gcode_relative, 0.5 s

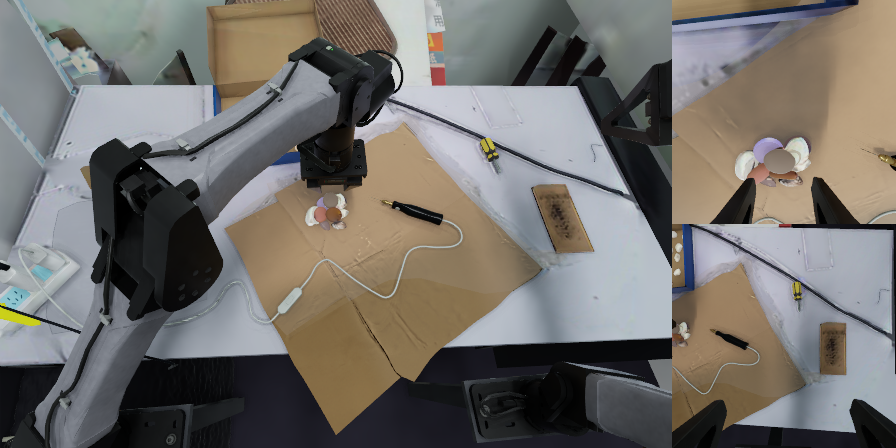R 276 -351 316, 47 2 -88, 1 -100 -2, 92. L 372 -26 67, 6 -1 -100, -1 -100 1, 42. Camera 61 7 564, 42 -6 -90, -7 -100 3

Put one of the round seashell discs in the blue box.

T2 G91 G1 X0.5 Y-0.3 Z-10.3 A-0.2 B-0.2 C0.0 S41.3
